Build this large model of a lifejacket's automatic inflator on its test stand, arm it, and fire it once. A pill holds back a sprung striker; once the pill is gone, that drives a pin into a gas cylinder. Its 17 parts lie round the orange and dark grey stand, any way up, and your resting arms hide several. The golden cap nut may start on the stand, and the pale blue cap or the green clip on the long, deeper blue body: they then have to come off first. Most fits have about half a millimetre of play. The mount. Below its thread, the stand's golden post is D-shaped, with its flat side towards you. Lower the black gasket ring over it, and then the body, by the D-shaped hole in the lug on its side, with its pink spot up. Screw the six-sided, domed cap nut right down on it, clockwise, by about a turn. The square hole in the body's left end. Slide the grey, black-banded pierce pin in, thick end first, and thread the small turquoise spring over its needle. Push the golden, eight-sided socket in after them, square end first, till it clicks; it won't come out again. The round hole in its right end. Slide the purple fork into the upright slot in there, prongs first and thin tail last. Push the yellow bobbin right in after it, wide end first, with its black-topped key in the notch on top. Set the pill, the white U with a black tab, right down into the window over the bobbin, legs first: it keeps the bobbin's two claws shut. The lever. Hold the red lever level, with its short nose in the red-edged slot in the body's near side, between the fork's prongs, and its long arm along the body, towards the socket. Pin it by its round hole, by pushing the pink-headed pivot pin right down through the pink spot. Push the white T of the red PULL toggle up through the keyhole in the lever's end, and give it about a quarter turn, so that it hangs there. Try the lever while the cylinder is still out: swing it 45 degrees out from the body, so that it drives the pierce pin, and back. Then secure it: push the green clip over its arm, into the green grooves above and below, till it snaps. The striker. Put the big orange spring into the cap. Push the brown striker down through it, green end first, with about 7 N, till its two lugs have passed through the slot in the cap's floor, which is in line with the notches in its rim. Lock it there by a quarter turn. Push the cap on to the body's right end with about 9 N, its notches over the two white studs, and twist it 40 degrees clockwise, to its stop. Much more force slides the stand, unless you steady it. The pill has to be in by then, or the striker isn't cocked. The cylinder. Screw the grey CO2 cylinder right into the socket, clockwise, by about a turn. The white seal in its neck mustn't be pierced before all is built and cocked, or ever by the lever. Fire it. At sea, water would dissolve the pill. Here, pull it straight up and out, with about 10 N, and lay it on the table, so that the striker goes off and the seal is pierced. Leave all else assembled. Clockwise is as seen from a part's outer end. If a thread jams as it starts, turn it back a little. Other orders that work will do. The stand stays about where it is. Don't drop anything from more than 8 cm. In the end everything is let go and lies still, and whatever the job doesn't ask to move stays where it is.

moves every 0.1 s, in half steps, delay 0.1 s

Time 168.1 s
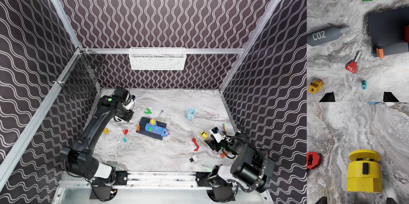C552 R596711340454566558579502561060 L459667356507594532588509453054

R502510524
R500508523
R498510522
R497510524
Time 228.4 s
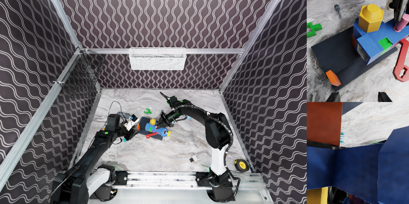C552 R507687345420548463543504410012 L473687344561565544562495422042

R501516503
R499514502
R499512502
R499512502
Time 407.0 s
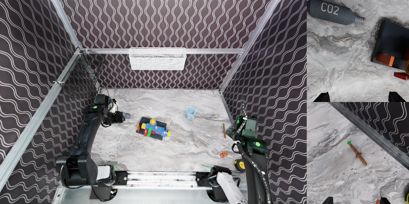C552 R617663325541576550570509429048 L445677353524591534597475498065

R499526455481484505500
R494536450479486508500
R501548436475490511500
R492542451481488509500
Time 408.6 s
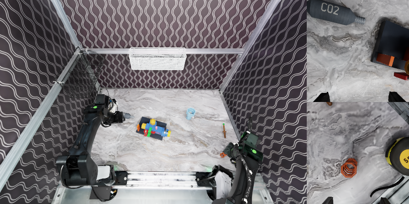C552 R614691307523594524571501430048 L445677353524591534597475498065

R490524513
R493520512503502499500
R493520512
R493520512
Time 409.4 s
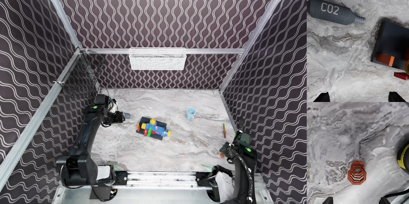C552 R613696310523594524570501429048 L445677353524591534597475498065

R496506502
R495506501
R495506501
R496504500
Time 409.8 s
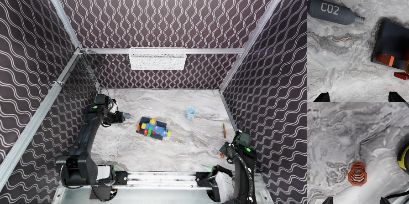C552 R613696310523594524570501429048 L445677353524591534597475498065

hold
hold
hold
hold
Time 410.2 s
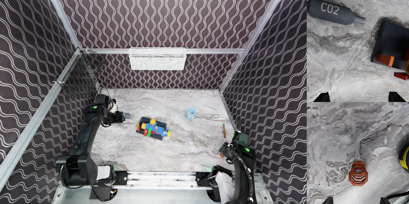C552 R612697310523594524570501429048 L445677353524591534597475498065

hold
R507518504499502502500
R512534507499504502500
R514538508
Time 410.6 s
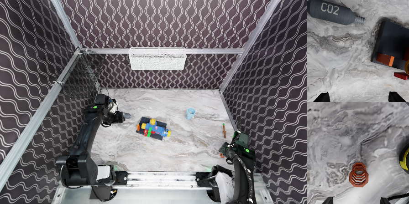C552 R613699310523594524570501428048 L445677353524591534597475498065

R513532513502504501500
R515522518
R513520517
R511518513
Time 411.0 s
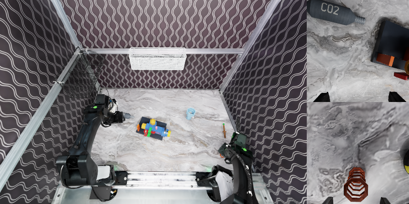C552 R614704311524594523568501427048 L445677353524591534597475498065

R507512511
R506510510
R506512510
R507516509
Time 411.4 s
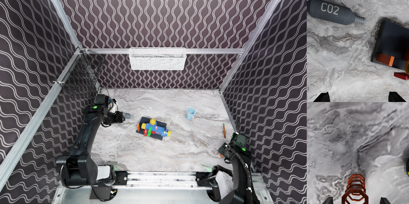C552 R615706312525594524567501426048 L445677353524591534597475498065

R505516508
R502510508
R500504507
R500500504
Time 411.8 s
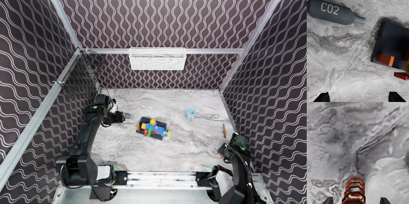C552 R616709312524594523567501426048 L445677353524591534597475498065

R498500503
hold
hold
hold
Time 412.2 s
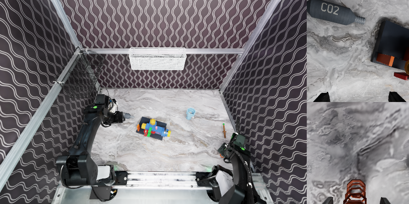C552 R616709312524594523568501426048 L445677353524591534597475498065

hold
R500500500499500502460
R500500500500500500460
R500500500498500499470
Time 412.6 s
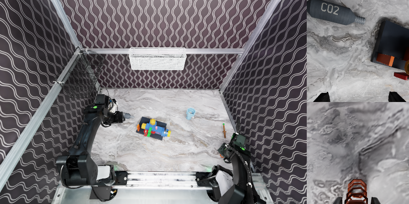C552 R616709312523594524568502427025 L445677353524591534597475498065

R500500500498500499475
R500500500498500499475
R503500499500502500475
R498468503500500500490
R494436510
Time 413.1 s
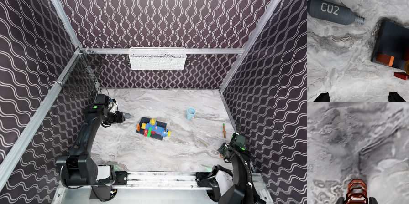C552 R616709312523595523568502427025 L445677353524591534597475498065

R474414540500488500490
R457406570501480498490
R449428572497478501490
R452450562495486501490
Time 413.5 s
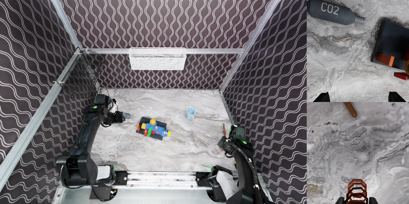C552 R610695324519594529579503438025 L445677353524591534597475498065

R461458554496490500490
R477466535
R476464541501494498490
R472464548501492498490
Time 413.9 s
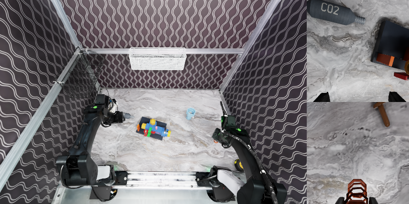C552 R604692331517595527583502444025 L445677353524591534597475498065

R462456566501486498490
R473464549503490499490
R474464548503490499490
R471466550501488498490
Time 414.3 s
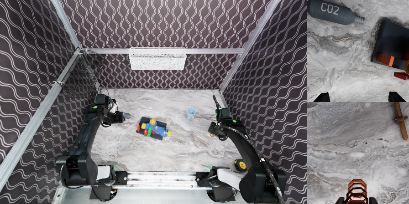C552 R599688341514595529587502451025 L445677353524591534597475498065

R459460566501482498490
R471466550503488499490
R472468548501486498490
R468466551501484498490
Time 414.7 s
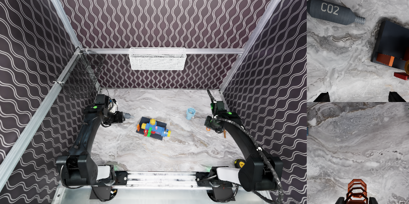C552 R594684350512595530591502458025 L445677353524591534597475498065

R455462569501478498490
R465470547501482498490
R466472545501482498490
R463472548498480499490
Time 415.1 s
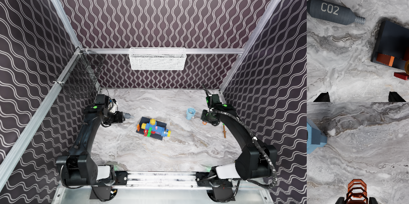C552 R588681359510594532594502466025 L445677353524591534597475498065

R453466568500476500490
R462472549500480500490
R462476545500480500490
R459476546498478499490
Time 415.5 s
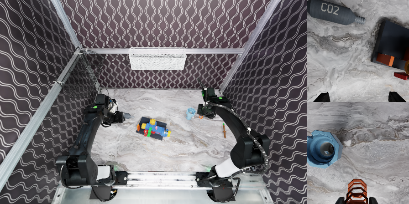C552 R583677369507594533597501475025 L445677353524591534597475498065

R453472560498474499490
R462478545499480502490
R466484534497482501490
R470488527497482501490
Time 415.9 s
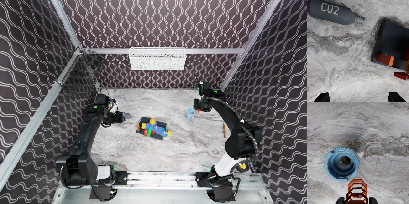C552 R577675379504594534599501484025 L445677353524591534597475498065

R467488532497482501490
R469490528497484501490
R474492520497486501490
R481498512498490499490
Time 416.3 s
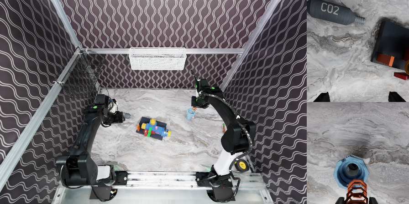C552 R574675385502594534600501491025 L445677353524591534597475498065

R485502505500492500490
R485506505499494502490
R487510506499494502490
R485516510500494500490
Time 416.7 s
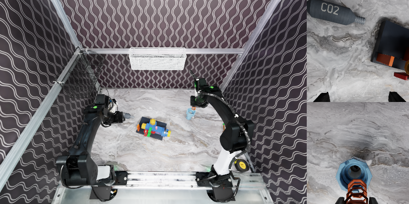C552 R573675385502594533600501493025 L445677353524591534597475498065

R487516511
R487512506
R489510503
R492508502
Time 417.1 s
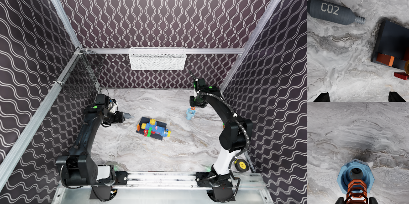C552 R572677386501594533600501494025 L445677353524591534597475498065

R492506502
R492506502
R492506502
R493506500
R496504500
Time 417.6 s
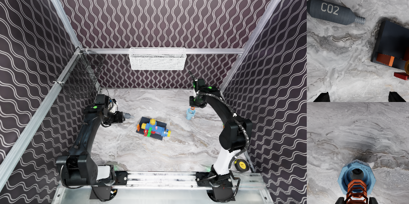C552 R572677386501594533600501494025 L445677353524591534597475498065

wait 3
R500506500
R502512501
R502514501
R503514502
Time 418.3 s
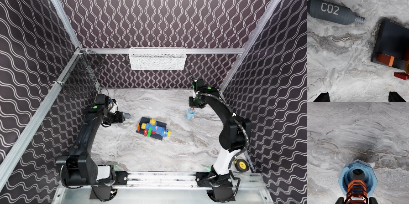C552 R571679386501594533600501495025 L445677353524591534597475498065

R505514503
R505512503
R505512503
R504510505
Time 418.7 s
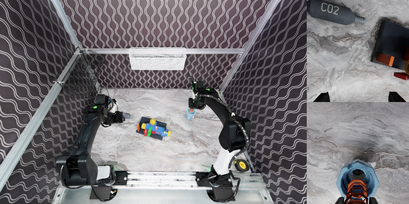C552 R571682386501595532600501496025 L445677353524591534597475498065

R506506506
R506508506502500501490
R507508504
R505510503
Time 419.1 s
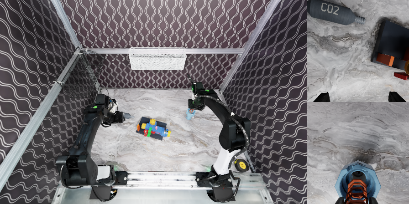C552 R571684386501595533600500496025 L445677353524591534597475498065

R503512502
R503512502
R505512503
R505514503502500501490
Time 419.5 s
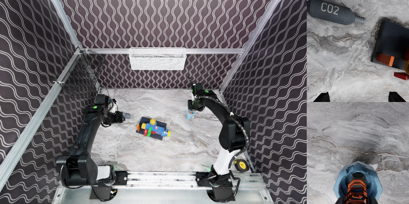C552 R571687386501595532600500497025 L445677353524591534597475498065

R504512505
R504510505
R504510505
R506510506503500499490
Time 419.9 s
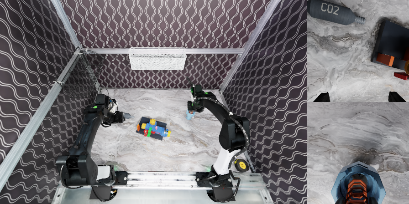C552 R571689386500595532600501498025 L445677353524591534597475498065

R507512504
R507506504
R507502504
R505498503
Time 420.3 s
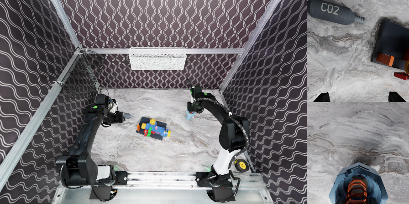C552 R571691386500595533600501498025 L445677353524591534597475498065

R505498503
R506498501
R506498501
R506498501
R506498501
R504498500
R503498502
